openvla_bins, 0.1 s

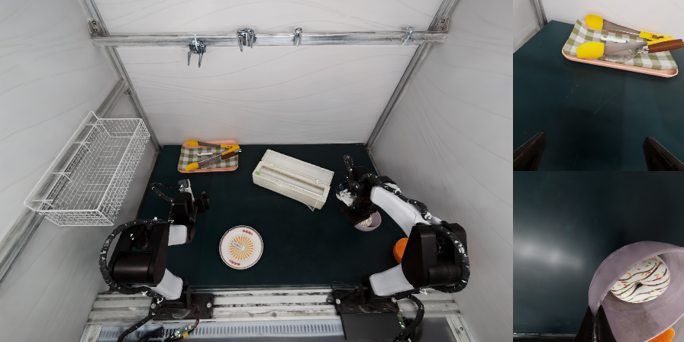R 375 185 848, 17 58 80, 89 -43 13, 3. L -266 106 931, -12 -40 91, 98 -17 6, 92. Camera 880, 0 -62 -78

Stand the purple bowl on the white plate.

110 133 124 128 121 119 0 128 128 128 128 128 128 255
